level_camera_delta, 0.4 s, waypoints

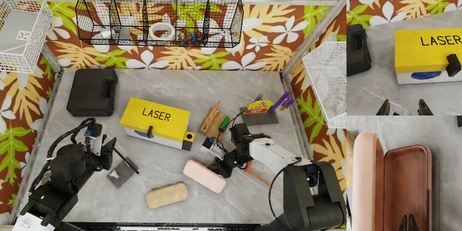R 150 802 171, -65 74 -19, 42 56 72, 6. L -199 626 232, 28 49 83, 95 0 -32, 32. Camera 834, 1 89 46, 100 -1 0

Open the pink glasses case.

R493501501505501500540 L500500500500500500499
